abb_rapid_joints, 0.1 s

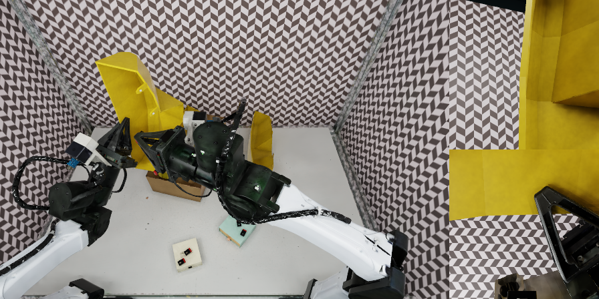R joints 62 84 96 -13 2 88, 224 105 492, 50 87 -3, 1 -3 -100, 13. L joints -23 62 37 66 6 2, 298 165 468, 66 -39 65, -45 -89 -8, 3. Camera -117 -60 870, 64 1 -77, 0 -100 0
T_ROB_R: MoveAbsJ [61.7,84.2,95.9,-12.5,1.8,88.1], vmax, fine, tool0;
T_ROB_R: g_MoveTo 13.2;
T_ROB_L: MoveAbsJ [-22.7,61.9,37.2,65.9,6.5,1.6], vmax, fine, tool0;
T_ROB_L: g_MoveTo 2.9;

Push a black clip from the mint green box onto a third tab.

T_ROB_R: MoveAbsJ [61.8,82.6,97.8,-10.0,2.8,88.8], vmax, fine, tool0;
T_ROB_R: g_MoveTo 0.0;
T_ROB_L: g_MoveTo 0.0;
